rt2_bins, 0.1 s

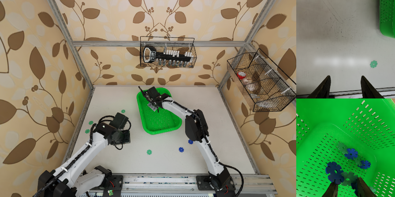R 508 20 69, 57 7 -82, 63 -67 38, 31. L 198 201 130, 25 -16 -95, 8 -98 19, 50. Camera -114 63 882, 64 0 -77, 0 -100 0

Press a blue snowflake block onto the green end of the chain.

0 128 127 127 128 129 128 200 128 128 128 128 128 128 119
